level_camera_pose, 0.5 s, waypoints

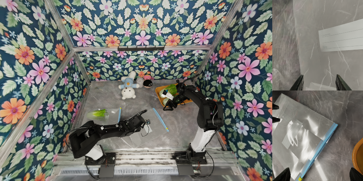R 229 766 464, -62 78 -5, 45 41 79, 83. L -2 833 364, 23 77 59, 23 54 -81, 48. Camera 890, -1 77 64, 100 1 0
R557692366438578495545541579083 L500708341523577559523554419048

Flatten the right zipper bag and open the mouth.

R545694359432574502561555557084 L496712340535578552522547414048
